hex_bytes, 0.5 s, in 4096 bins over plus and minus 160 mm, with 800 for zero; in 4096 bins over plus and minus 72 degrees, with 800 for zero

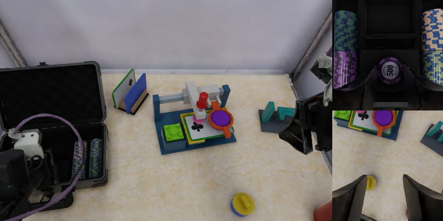R 274 398 263, -33 63 71, 90 -1 43, 52. L -336 650 276, -13 60 79, 99 1 16, 38. Camera 719, 1 79 61, 100 -2 0

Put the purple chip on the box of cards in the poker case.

8008008008008008006807F97FF8098038037FD558
